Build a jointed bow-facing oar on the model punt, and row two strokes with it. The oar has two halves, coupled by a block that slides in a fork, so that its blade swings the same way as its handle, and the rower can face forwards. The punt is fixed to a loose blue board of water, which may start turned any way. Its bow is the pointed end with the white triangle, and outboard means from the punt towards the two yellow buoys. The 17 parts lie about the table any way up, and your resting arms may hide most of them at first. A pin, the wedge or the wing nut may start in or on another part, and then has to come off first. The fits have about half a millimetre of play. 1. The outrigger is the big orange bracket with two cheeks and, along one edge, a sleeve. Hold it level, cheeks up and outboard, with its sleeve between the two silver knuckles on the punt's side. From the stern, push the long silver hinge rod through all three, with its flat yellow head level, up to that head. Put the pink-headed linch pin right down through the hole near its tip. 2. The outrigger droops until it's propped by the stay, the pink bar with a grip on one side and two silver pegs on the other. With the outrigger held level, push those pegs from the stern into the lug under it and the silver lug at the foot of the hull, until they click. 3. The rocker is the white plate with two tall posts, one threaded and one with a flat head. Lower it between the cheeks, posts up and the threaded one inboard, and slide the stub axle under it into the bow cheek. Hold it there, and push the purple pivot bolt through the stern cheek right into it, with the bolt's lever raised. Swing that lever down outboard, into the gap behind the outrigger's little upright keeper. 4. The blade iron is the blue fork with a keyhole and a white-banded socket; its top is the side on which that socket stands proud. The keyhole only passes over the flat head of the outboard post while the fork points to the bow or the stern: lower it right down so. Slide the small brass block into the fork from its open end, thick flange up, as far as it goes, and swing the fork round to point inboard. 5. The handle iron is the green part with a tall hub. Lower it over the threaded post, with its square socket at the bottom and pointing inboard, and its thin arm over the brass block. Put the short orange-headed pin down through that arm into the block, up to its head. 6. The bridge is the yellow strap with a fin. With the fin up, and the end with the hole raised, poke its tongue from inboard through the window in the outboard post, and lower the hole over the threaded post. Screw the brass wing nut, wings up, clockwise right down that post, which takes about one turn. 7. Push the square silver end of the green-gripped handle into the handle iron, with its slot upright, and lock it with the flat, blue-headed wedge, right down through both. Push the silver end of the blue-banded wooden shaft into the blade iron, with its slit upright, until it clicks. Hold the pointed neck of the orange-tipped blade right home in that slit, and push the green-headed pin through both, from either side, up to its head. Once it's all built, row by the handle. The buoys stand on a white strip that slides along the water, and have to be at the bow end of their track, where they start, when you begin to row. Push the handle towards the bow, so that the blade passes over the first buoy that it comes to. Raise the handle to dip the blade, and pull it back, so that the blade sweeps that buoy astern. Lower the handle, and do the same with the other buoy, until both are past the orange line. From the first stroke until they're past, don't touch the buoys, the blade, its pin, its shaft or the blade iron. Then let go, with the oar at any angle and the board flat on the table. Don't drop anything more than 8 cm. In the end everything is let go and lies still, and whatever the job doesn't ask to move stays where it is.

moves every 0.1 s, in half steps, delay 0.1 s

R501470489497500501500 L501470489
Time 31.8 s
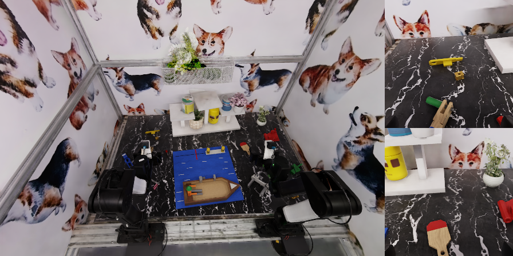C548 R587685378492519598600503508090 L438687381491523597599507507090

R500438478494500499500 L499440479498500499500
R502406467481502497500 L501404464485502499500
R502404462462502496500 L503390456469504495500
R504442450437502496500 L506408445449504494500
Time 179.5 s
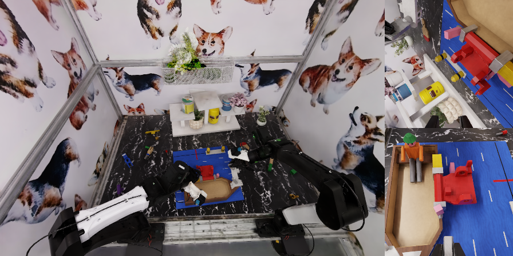C548 R538675349420561500497497600008 L504674336560559554441579480020

R417446520493488562492
R419448516493484560492
R424450512496482554492
R428452512498480551492
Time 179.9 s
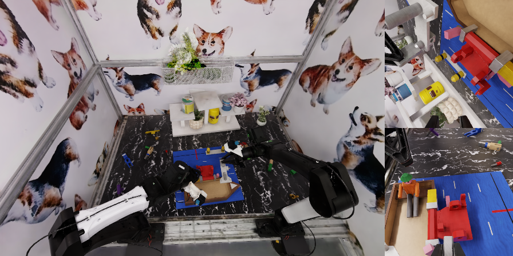C548 R528674353409541494496505600008 L504674336560559554441579480020

R426458513502482539492
R426462513507486531492
R431466511510488523492
R443470511513492518492
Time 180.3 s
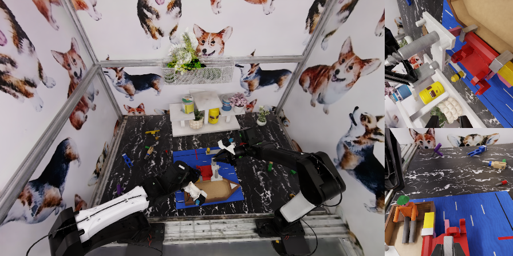C548 R519675355406531489491509599008 L504674336560559554441579480020

R453474512514494516492
R460474513515494515492
R464476513516496513492
R472478510514496512492
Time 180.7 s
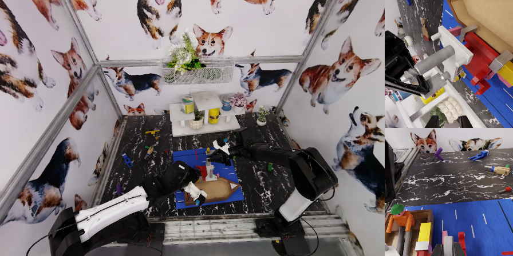C548 R514677356405529487490510599008 L504674336560559554441579480020

R476478508516496513492
R481480506517496511492
R483484502515496510492
R482486500513496509492
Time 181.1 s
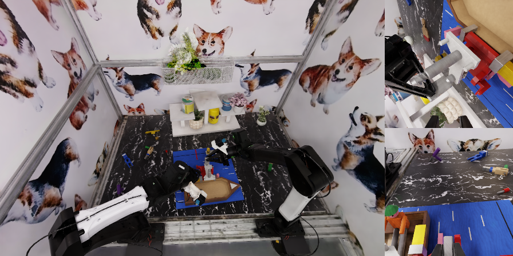C548 R513678357405529488490508599008 L504674336560559554441579480020

R485486499511496508492
R487484495511494508492
R488482494511494508492
R488480494511494508492
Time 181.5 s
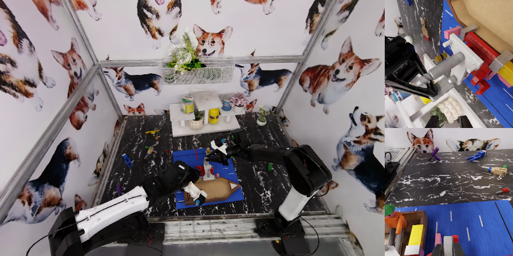C548 R512679358405529488490508599008 L504674336560559554441579480020

R488480494511494508492
R488480494511494508492
R489482494511496508492
R493484496507496508492
R497486496504498505492
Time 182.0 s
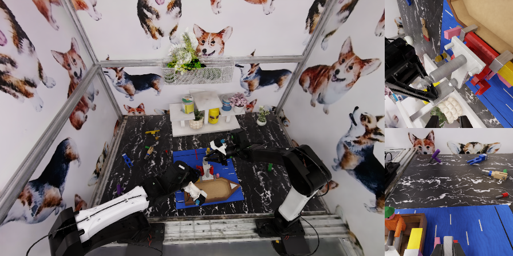C548 R511678357404527488489503599008 L504674336560559554441579480020

R499488497
R500492496
R500492496
R499492497
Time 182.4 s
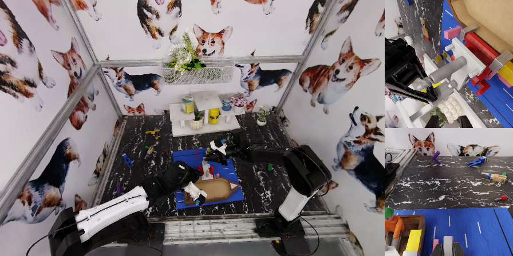C548 R511677357404526488488503599008 L504674336560559554441579480020

R501492498
R501494498
R501494498
R500494500
